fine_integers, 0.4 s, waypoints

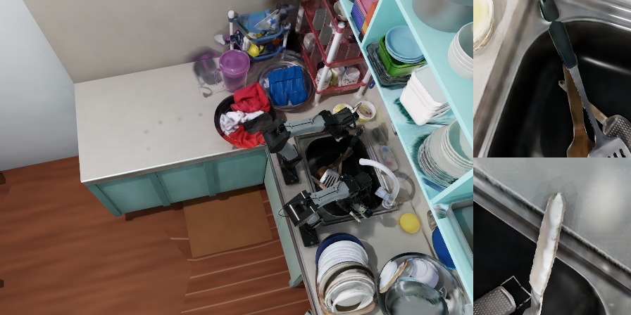R 200 -141 244, 26 -16 -95, -84 -53 -14, 47. L 263 205 295, 49 15 -86, 29 -96 0, 39. Camera -430 -580 1964, 10 42 -90, 97 -23 0
19961,-14074,24403,26900,-15210,4913,4654,26336,20546,29530,-29170,-4324,-8103,3906

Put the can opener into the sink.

20371,-14206,26520,27748,-14220,4963,4686,26336,20546,29530,-29176,-4318,-8078,3914
